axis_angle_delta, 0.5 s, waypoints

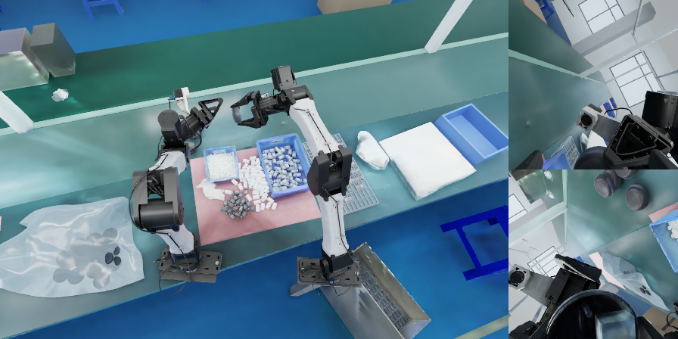R 439 109 238, -4 91 -42, -48 -39 -79, 60. L 452 179 261, 76 -65 4, -33 -33 88, 78. Camera -151 32 940, 48 1 -88, 7 -100 2

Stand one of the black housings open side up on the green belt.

right position: 5.4 -0.7 -8.2; rotation: -0.59 -0.79 0.17 41.7; gripper: 5.0
left position: 10.7 8.3 -7.7; rotation: -0.17 0.79 0.58 43.0; gripper: 7.8
